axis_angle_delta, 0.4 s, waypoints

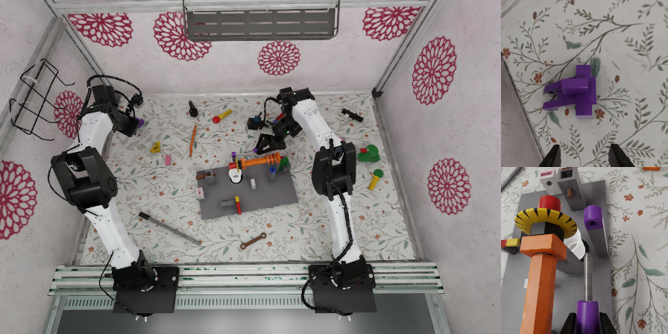R 407 -56 122, -27 68 -68, 96 18 -21, 14. L 541 434 88, 47 11 -88, -41 -85 -33, 37. Camera -42 -35 905, 44 1 -90, -1 -100 -2

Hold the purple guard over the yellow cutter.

right position: 0.3 -0.1 -0.7; rotation: -0.30 0.35 -0.89 0.4; gripper: 0.0
left gripper: 3.8
